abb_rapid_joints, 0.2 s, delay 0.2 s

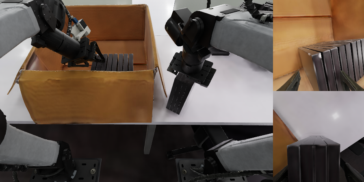R joints 25 78 67 -68 20 57, 264 -170 167, 31 -23 -92, -56 -83 2, 88. L joints 1 81 70 -58 29 1, 313 157 190, 33 -47 -82, -16 -88 44, 71. Camera -91 9 555, 61 0 -79, 0 -100 0
T_ROB_R: MoveAbsJ [25.3,78.4,67.5,-67.8,20.1,56.8], vmax, fine, tool0;
T_ROB_R: g_MoveTo 88.0;
T_ROB_L: MoveAbsJ [1.5,81.0,69.8,-57.7,28.9,0.6], vmax, fine, tool0;
T_ROB_L: g_MoveTo 71.3;

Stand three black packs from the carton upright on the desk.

T_ROB_R: MoveAbsJ [25.0,78.4,67.5,-66.9,19.5,56.2], vmax, fine, tool0;
T_ROB_R: g_MoveTo 87.0;
T_ROB_L: MoveAbsJ [1.4,80.7,69.9,-57.6,29.0,0.7], vmax, fine, tool0;
T_ROB_L: g_MoveTo 70.5;
